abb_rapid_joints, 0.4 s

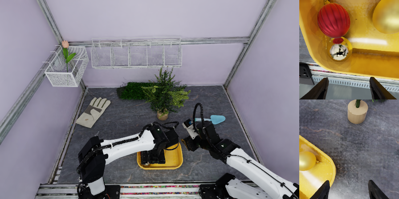R joints 31 55 36 -28 -2 -3, 241 -151 119, 56 39 -74, 57 -82 0, 62. L joints -65 100 81 -78 2 -68, 119 43 104, -8 9 -99, 5 -99 -10, 65. Camera -121 46 879, 64 0 -77, -1 -100 -1
T_ROB_R: MoveAbsJ [31.4,55.5,35.9,-27.9,-2.2,-3.0], vmax, fine, tool0;
T_ROB_R: g_MoveTo 62.1;
T_ROB_L: MoveAbsJ [-64.5,99.9,81.2,-77.9,1.6,-67.7], vmax, fine, tool0;
T_ROB_L: g_MoveTo 64.8;

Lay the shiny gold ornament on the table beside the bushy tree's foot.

T_ROB_R: MoveAbsJ [34.5,49.9,33.3,-27.7,8.1,8.1], vmax, fine, tool0;
T_ROB_R: g_MoveTo 70.7;
T_ROB_L: MoveAbsJ [-63.1,101.6,82.1,-83.2,0.3,-53.7], vmax, fine, tool0;
T_ROB_L: g_MoveTo 65.9;
